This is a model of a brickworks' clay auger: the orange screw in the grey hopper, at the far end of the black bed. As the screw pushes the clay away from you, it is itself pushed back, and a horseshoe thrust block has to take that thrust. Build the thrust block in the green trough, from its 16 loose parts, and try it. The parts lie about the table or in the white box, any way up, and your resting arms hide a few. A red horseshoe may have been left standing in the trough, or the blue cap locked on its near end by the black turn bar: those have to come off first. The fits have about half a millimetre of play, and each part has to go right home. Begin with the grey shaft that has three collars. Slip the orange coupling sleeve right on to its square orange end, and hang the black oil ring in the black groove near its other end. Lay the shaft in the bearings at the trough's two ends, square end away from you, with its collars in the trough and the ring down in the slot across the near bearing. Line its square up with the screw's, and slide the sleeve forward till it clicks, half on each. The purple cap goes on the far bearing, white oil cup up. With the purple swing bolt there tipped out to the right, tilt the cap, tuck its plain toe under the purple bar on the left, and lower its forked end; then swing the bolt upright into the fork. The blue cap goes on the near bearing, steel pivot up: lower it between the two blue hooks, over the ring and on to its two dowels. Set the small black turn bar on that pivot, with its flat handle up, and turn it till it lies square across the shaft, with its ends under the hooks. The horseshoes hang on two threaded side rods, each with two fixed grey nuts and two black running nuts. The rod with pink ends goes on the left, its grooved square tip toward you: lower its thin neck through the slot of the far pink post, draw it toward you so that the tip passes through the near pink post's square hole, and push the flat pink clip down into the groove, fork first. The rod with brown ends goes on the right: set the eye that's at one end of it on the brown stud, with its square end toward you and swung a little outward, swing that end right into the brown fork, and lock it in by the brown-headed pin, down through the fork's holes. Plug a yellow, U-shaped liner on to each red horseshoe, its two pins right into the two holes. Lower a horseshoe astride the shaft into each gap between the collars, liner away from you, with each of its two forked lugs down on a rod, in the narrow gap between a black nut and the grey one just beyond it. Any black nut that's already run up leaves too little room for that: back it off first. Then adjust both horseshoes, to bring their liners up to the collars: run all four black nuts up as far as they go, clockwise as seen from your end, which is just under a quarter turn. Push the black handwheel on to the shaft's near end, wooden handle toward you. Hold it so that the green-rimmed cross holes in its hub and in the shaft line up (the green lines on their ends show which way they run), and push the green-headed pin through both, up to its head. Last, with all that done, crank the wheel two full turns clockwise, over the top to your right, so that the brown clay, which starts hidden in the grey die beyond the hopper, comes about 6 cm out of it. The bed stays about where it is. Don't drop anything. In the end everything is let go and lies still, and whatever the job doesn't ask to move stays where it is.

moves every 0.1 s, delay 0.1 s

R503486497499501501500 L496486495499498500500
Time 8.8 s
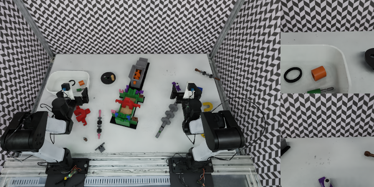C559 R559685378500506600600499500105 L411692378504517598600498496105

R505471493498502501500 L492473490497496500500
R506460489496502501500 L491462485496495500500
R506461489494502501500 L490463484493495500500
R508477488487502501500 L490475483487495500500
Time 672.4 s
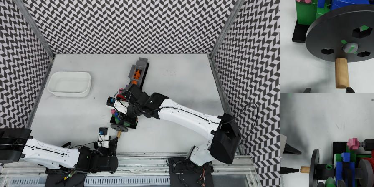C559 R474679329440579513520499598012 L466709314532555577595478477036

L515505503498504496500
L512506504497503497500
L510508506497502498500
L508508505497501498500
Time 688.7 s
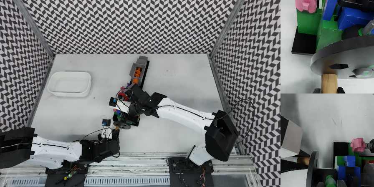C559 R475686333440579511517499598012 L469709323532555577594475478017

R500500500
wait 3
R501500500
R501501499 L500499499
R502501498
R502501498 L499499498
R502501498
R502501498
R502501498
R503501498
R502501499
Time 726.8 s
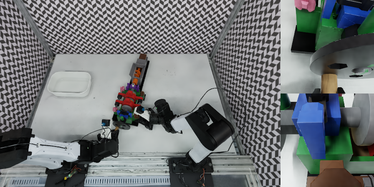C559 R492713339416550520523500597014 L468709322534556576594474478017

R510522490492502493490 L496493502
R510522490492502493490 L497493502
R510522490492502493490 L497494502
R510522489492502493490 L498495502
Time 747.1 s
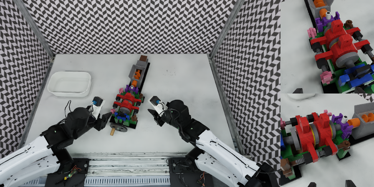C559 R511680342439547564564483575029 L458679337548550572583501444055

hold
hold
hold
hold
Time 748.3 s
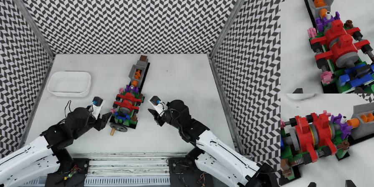C559 R511680342439547564565483574029 L458679337548550572583501444055

done
